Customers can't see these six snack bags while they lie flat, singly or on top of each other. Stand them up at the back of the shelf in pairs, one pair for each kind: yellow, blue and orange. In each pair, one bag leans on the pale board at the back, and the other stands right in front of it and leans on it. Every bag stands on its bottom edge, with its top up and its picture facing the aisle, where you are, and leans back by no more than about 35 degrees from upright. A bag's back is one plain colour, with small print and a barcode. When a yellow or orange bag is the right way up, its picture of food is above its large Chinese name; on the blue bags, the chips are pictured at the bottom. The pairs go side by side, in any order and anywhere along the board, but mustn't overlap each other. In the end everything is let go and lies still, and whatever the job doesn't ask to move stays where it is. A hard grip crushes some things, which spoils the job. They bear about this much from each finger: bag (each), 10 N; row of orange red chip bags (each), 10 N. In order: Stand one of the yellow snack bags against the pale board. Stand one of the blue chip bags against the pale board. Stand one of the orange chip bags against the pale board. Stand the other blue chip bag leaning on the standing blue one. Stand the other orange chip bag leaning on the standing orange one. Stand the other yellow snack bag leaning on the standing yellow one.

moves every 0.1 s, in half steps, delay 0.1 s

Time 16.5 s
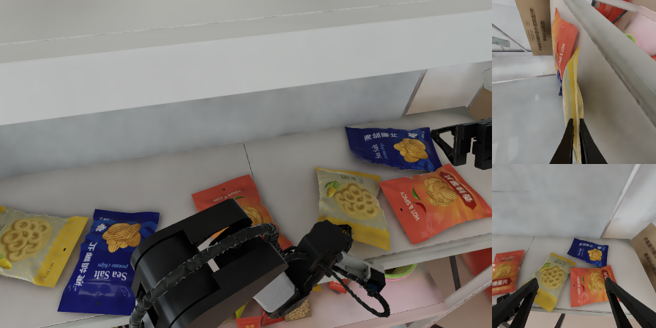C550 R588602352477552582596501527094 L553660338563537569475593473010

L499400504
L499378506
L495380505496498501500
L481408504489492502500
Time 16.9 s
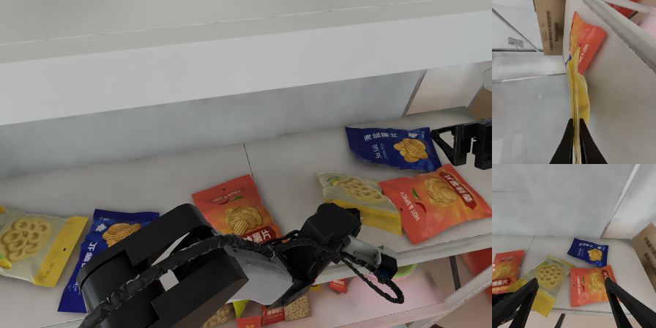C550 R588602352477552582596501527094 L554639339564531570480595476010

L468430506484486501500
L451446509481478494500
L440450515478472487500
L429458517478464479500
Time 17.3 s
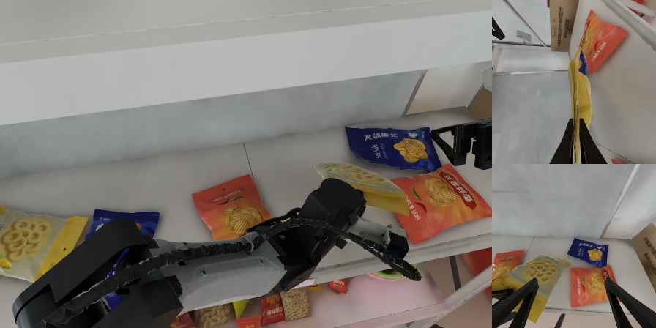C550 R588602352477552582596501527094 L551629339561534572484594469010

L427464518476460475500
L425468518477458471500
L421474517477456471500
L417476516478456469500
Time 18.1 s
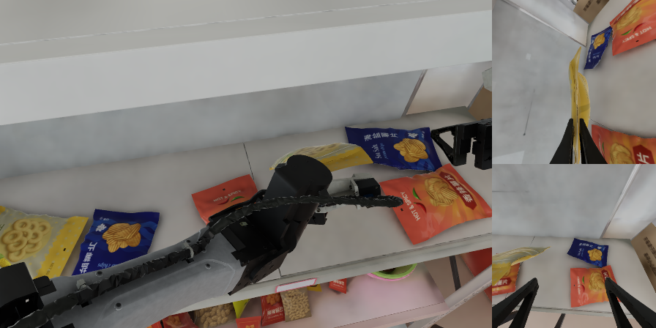C550 R588602352477552582596501527094 L529616344539534586530583453010

L418492510478454469500
L419488508480454467500
L418484510482454466500
L418478510484454466500
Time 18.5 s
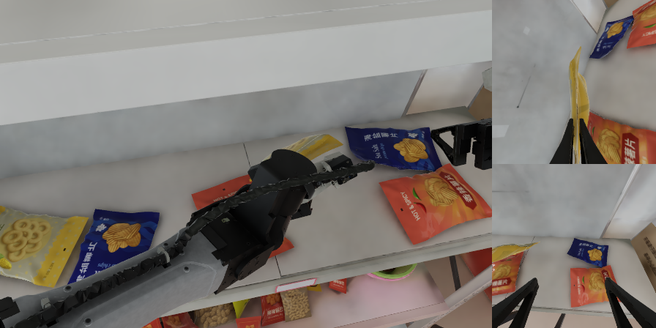C550 R588602352477552582596501527094 L519616345528538588549574453010

L420474511487454465500
L423474509489452465500
L423476509489452465500
L421480507488452467500
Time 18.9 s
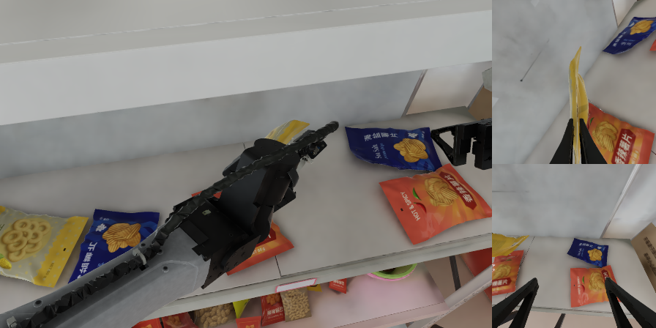C550 R588602352477552582596501527094 L507613347513540591573558464010

L419482506490452467500
L420484504492452468500
L420486504492452468500
L422486503492450468500
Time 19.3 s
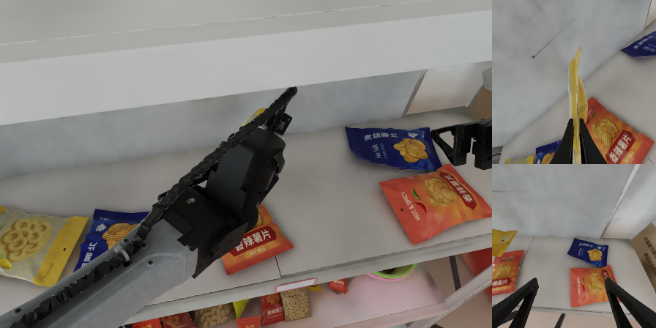C550 R588602352477552582596501527094 L497612348501543590586545477010

L422486503494450468500
L422488501496450471500
L420492501496450471500
L420496501495450473500
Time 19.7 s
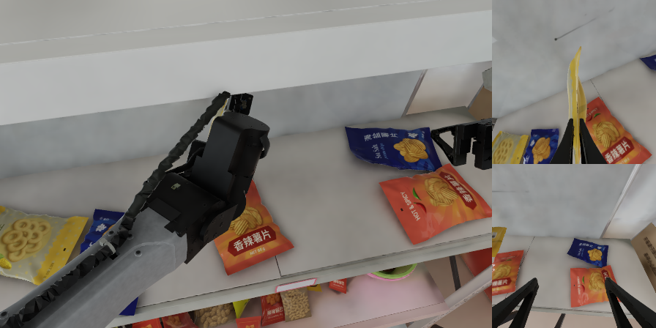C550 R588602352477552582596501527094 L486610350487547587596527501010

L422496501495448473500
L424500501495448473500
L426506502495448475500
L425512499494448476500
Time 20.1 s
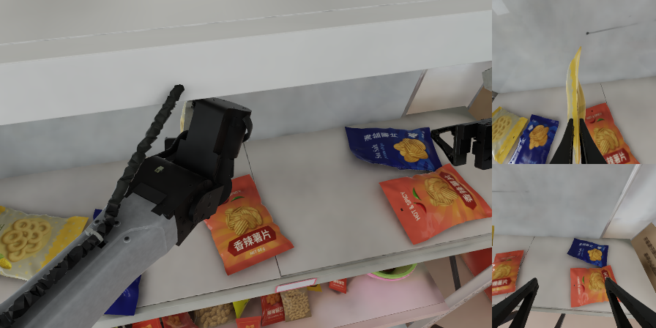C550 R588602352477552582596501527094 L476608351476549584597512521010

L425512497496448477500
L425512497496448477500
L427510498498448477500
L427510498498448477500
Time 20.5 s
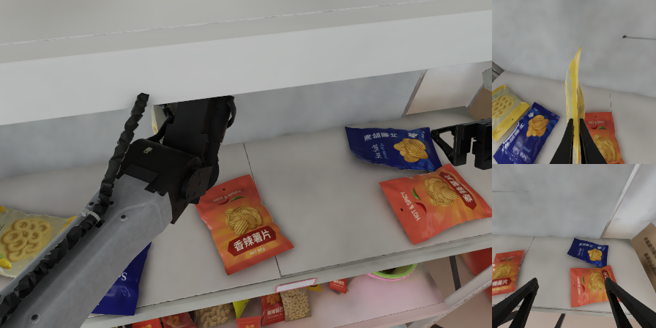C550 R588602352477552582596501527094 L465608352463554575588496547010

L427512496498448477500
L427514496498448479500
L428514494500448480500
L430516492500448482500
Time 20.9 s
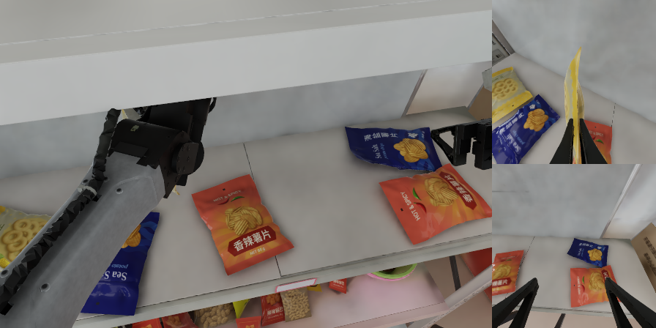C550 R588602352477552582596501527094 L457609354455558568575483564010

L428516492500448482500
L430516492500448482500
L428516492502446482500
L433518491502448482500
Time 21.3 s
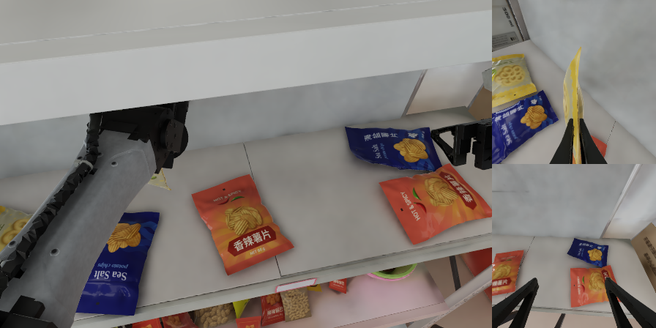C550 R588602352477552582596501527094 L447610355447562558554472580010

L433518491502448482500
L433520489502448482500
L435520489500448482500
L437524488500448482500
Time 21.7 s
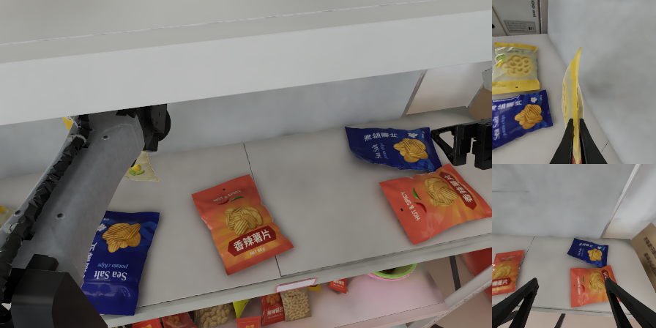C550 R588602352477552582596501527094 L436611357440566546524460589010

L439526488500450480500
L442528486500452482500
L450528486500456482500
L460526486497464485500
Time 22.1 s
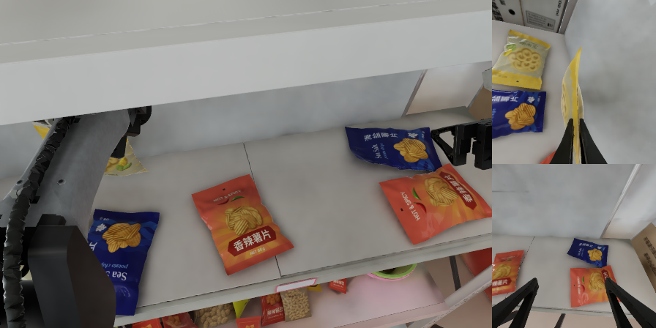C550 R588602352477552582596501527094 L427613358437569536500454589010

L472526488494474489500
L479524492491482492500
L483522493489488494500
L485522495489490496500
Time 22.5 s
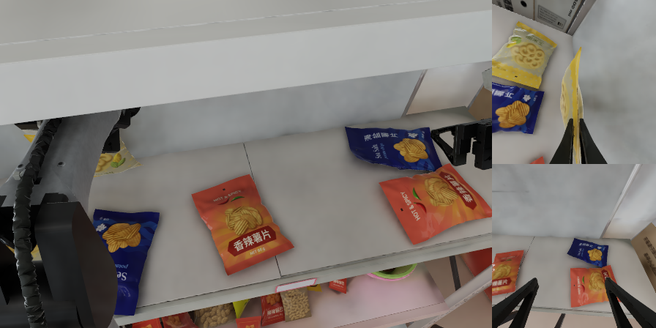C550 R588602352477552582596501527094 L423614359437571531486450585010

L485522495486490497500
L483522495486490497500
L485522493486492497500
L487520485486494497500
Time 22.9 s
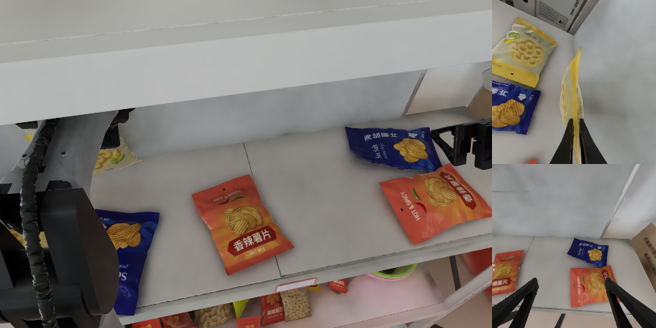C550 R588602352477552582596501527094 L422615362437572530481449584010

L491518484484496499500
L493516482484498499500
L493516482484500501500
L493518482484500501500
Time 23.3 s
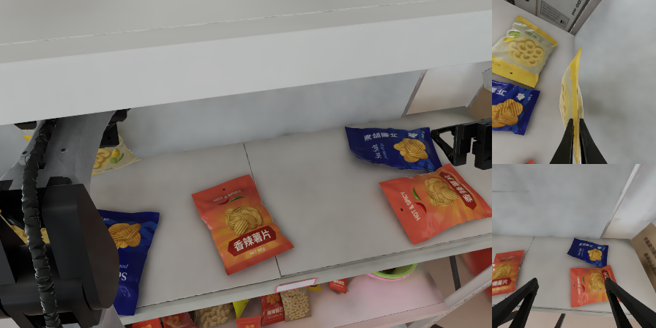C550 R588602352477552582596501527094 L421615362438572529479448583010

L493518482484500501500
L495516483484500501500
L496512487488500500500
L498504491492500500500
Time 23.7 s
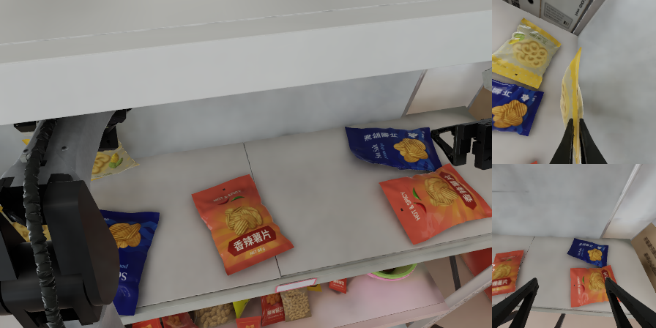C550 R588602352477552582596501527094 L420617360438574525479453586010

L499498496
hold
hold
hold
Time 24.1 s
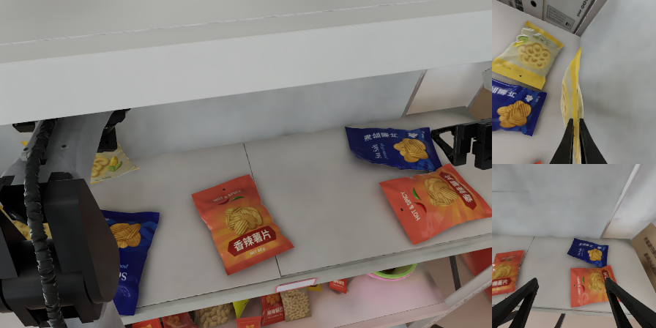C550 R588602352477552582596501527094 L420618359438575524479455587010

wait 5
L498498508
L495498513
L492502529
L488504540
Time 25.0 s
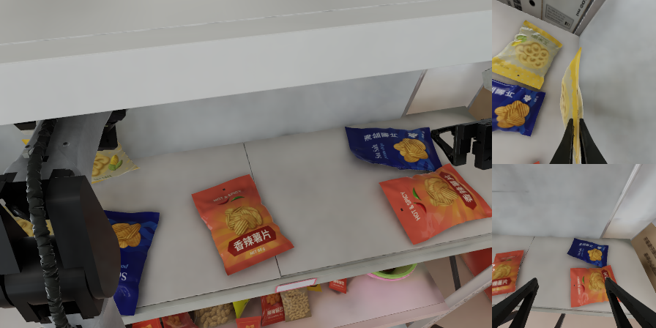C550 R588602352477552582596501527094 L420617362438575524479455587010

L489514535
L492522521
L495516505500500500512
L496508501502500500512
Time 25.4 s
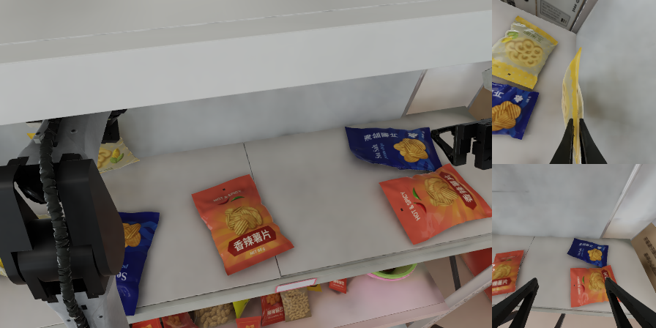C550 R588602352477552582596501527094 L419619366438575524479455587012

L496508499500500500507
L497510495
L497510493
L497510493
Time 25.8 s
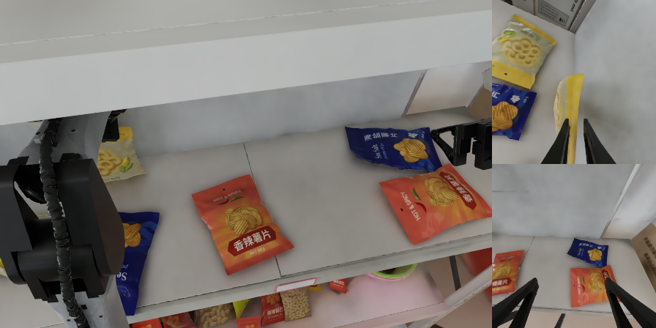C550 R588602352477552582596501527094 L419619367438574525479454586021

L496514499498500500518
L495512507500500500518
L491512516500500500526
L487514524500500500517
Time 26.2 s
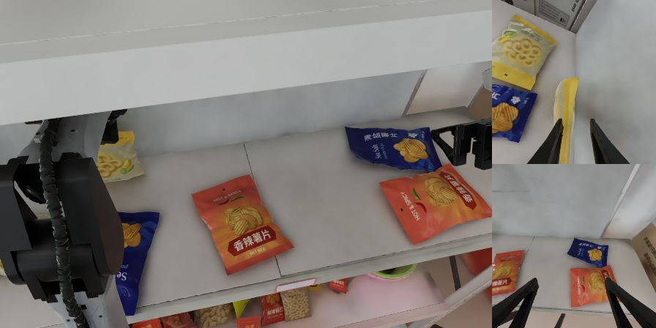C550 R588602352477552582596501527094 L418620367437574524479454586046

L491514527500504500510
L497504528504510499500
L502492533512522500506
L504490540516532501505
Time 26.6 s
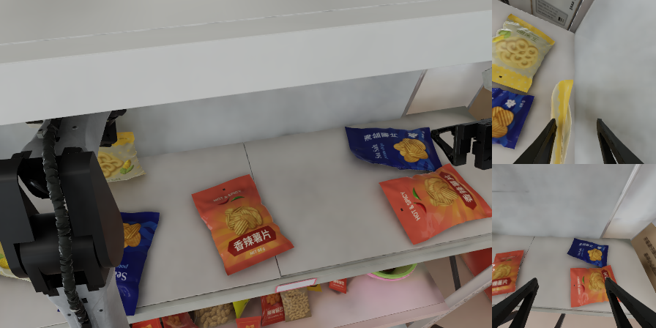C550 R588602352477552582596501527094 L416623370437574524481455587057

L508488542520542502507
L510474553528548503505
L513474560532552504505
L515476566533552507500
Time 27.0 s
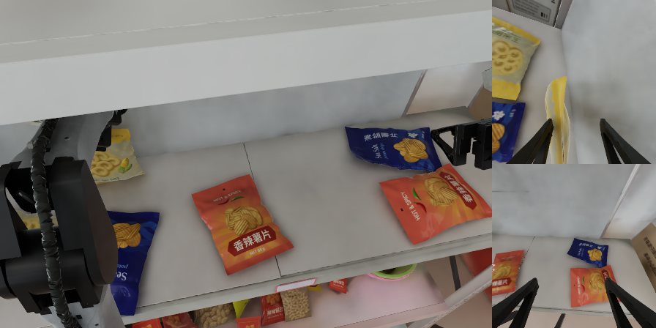C550 R588602352477552582596501527094 L415623372439570538497450587065

L517476567536552505500
L517472567538552505500
L514454564546550505500
L514438564552550504500
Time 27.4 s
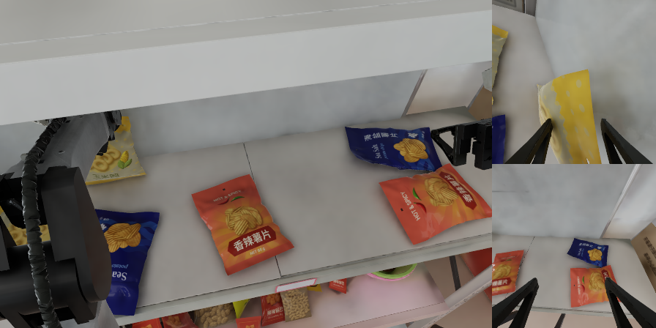C550 R588602352477552582596501527094 L415627378448565556515443581067

L516430562556550505500
L519430561556550505500
L522426543550544506500
L526422523544538507500
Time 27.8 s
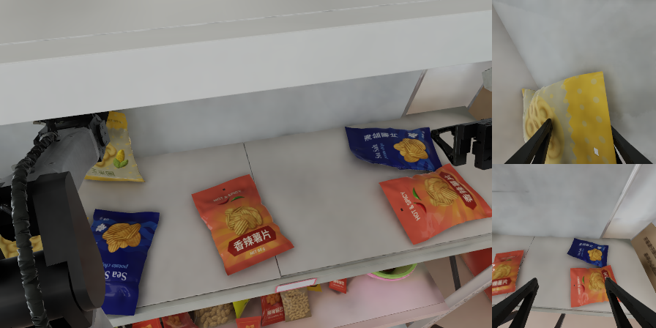C550 R588602352477552582596501527094 L413626384459553575528430565067

L533414486529524506500
L536412462520516504500
L536416454512508502500
L532438453504506501500
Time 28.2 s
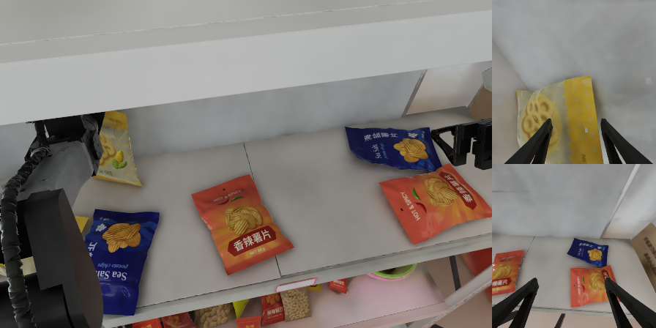C550 R588602352477552582596501527094 L415618381464544582535424556067

L529468457496504497500
L526490460493504496500
L523492466493502496500
L522488472
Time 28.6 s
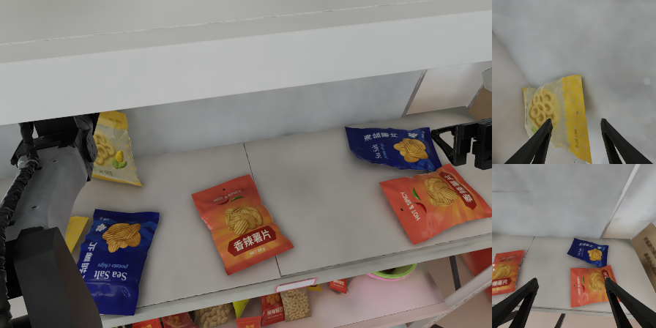C550 R588602352477552582596501527094 L417613374464545581534425557067

L519482477498502500500
L518480479
L520480482500504498500
L522480484500504498500
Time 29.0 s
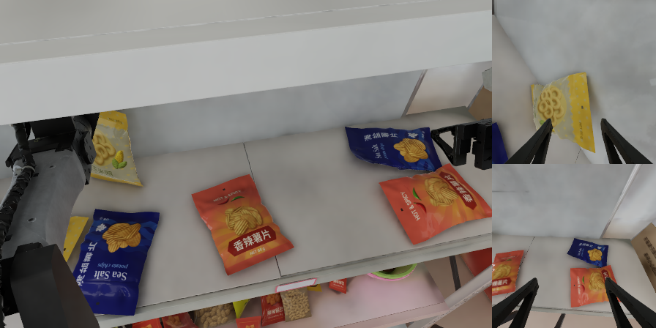C550 R588602352477552582596501527094 L418613370463548579533427560067

L519480485
L518482491
L519480498504504499500
L518480500506504499500
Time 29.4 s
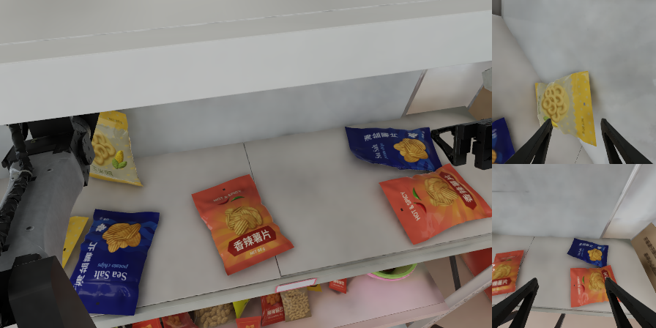C550 R588602352477552582596501527094 L418613368462550578532429562067

L518480502506506499500
L518478502508506500500
L518478502508506500500
L516482503506506499500
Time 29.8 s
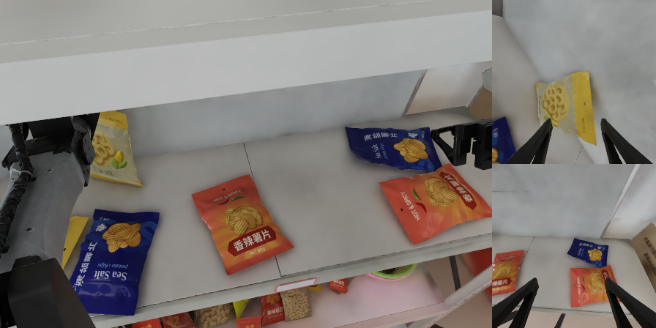C550 R588602352477552582596501527094 L419612367462550578533428561067

L511488504504504499500
L507496505
L505496505
L503496505
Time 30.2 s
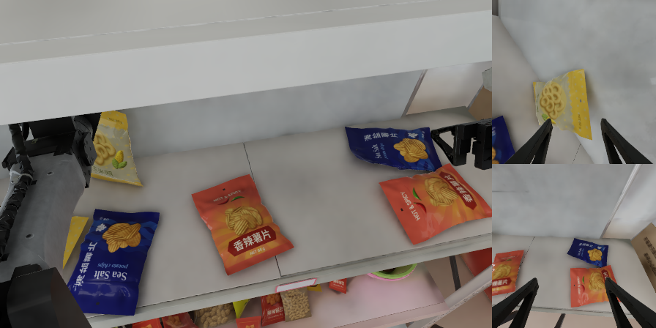C550 R588602352477552582596501527094 L420610367463549579534428560067

L501496504
L500496502
L498496502
L498496502
L498496502
L498496502
L498496502
L498496502
L498496502
L500504502499502504500
L502512500496506507500
L505532497489514516500
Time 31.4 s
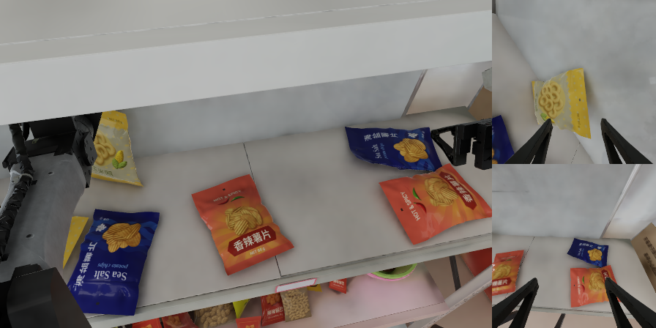C550 R588602352477552582596501527094 L420610368464548580534427559067

L509556494481522525500
L512578490473528531495
L514586489471532535495
L516586491472536537493
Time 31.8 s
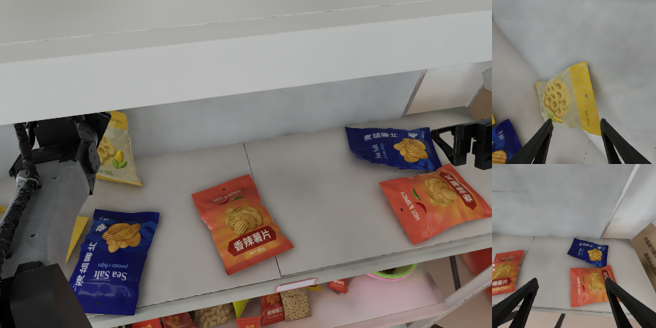C550 R588602352477552582596501527094 L422616367466550580546435561064

L516586491472538539495
L516588493472540539494
L516590493472540539500
L516592493472540539494
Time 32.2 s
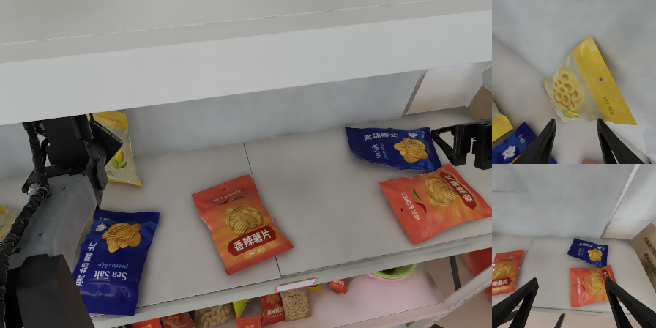C550 R588602352477552582596501527094 L425628366471555578569455557055

L516592491472540539495
L516590491474542540493
L516590489474542538500
L516590489476544538494
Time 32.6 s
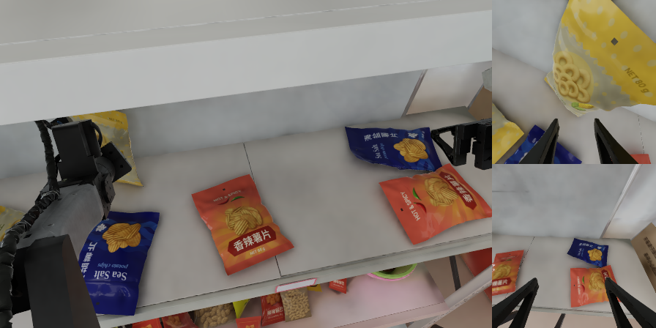C550 R588602352477552582596501527094 L426638365475559577583472549048

L516590489477544536500
L516592491479540533495
L514594493482536529500
L509598498487526522500
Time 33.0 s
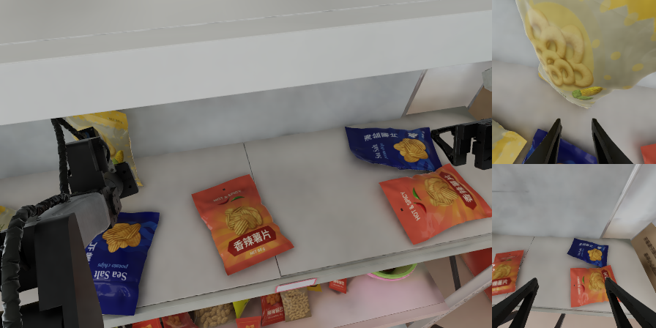C550 R588602352477552582596501527094 L429650364480564575594491533042

L506600501491520515500
L502590509496512509500
L501580515499508506500
L498552522501506504500
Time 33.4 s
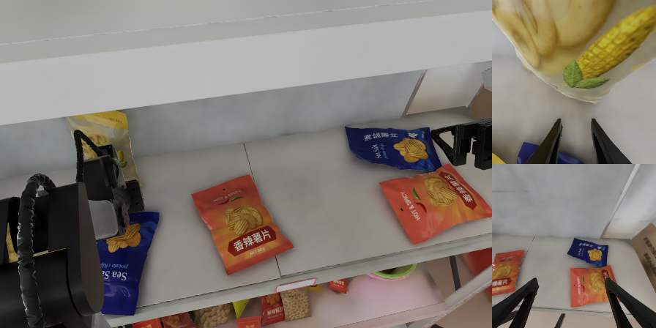C550 R588602352477552582596501527094 L429666365482566573597499526041

L495532526
L494512529
L493504535
L495508534
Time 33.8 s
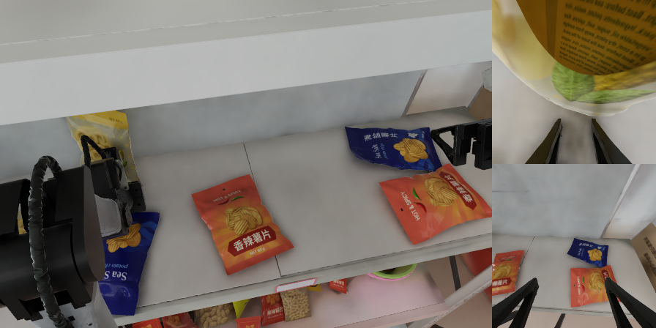C550 R588602352477552582596501527094 L427668370481565574597500525041

L496516532
L498520528
L499524524492502498500
L500528522492502498500
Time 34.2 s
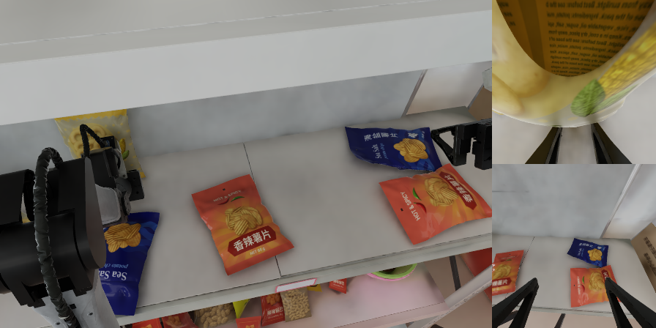C550 R588602352477552582596501527094 L426667376481562576597500525041

L500528522490502498500
L501530515490502498500
L503528507490502498500
L507530495490502498500
